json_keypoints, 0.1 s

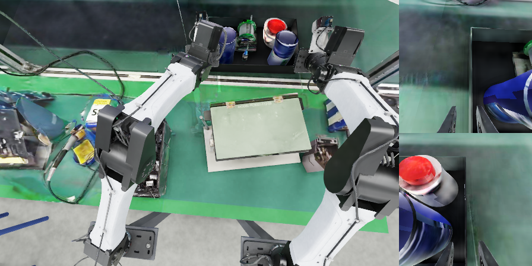R 626 -308 62, 76 1 -65, 2 -100 1, 31. L 628 28 68, 77 3 -64, 5 -100 1, 25. Camera 186 -17 626, 25 6 -97, 8 -100 -4
{"right": {"points": [535.4, -309.1, 140.6, 625.6, -282.4, 61.7, 626.7, -333.7, 62.3]}, "left": {"points": [535.7, 24.3, 145.0, 628.8, 5.4, 68.3, 626.4, 50.7, 67.6]}}

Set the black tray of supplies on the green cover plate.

{"right": {"points": [549.2, -307.1, 127.5, 639.3, -281.1, 48.4, 639.8, -332.0, 48.6]}, "left": {"points": [546.6, 21.9, 129.7, 637.7, 0.3, 51.4, 636.2, 45.2, 50.2]}}
